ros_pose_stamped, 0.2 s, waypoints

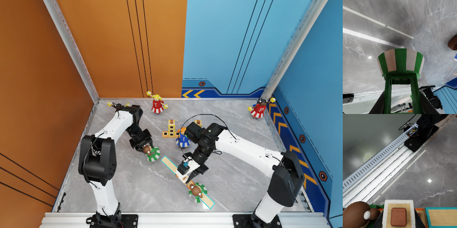R 136 7 173, -48 50 -71, 72 69 0, 31. L 301 174 107, -20 -41 -89, 50 -83 26, 40. Camera -122 63 883, 64 0 -77, 0 -100 0
right_pose: {position: {x: 0.1359, y: 0.0075, z: 0.1730}, orientation: {x: -0.363, y: -0.852, z: -0.148, w: 0.347}}
right_gripper: {position: 0.0311}
left_pose: {position: {x: 0.3014, y: 0.1743, z: 0.1068}, orientation: {x: 0.943, y: 0.236, z: -0.153, w: 0.178}}
left_gripper: {position: 0.0402}

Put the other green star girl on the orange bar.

right_pose: {position: {x: 0.1360, y: 0.0075, z: 0.1731}, orientation: {x: -0.363, y: -0.852, z: -0.148, w: 0.347}}
right_gripper: {position: 0.0000}
left_pose: {position: {x: 0.2938, y: 0.1507, z: 0.1242}, orientation: {x: 0.902, y: 0.323, z: -0.185, w: 0.221}}
left_gripper: {position: 0.0000}
